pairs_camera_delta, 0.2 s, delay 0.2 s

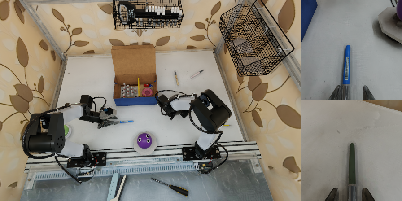R 235 33 945, 71 -14 70, 54 74 -40, 30. L -201 116 894, 83 24 50, 7 85 -52, 30. Camera 889, -1 -48 -88

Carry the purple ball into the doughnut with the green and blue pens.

R: position x=+6 y=-1 z=-3 rotation rx=+1.7 ry=+2.1 rz=-1.3 grip=-1 | L: position x=+4 y=-2 z=+6 rotation rx=+3.0 ry=+3.5 rz=-1.2 grip=+1
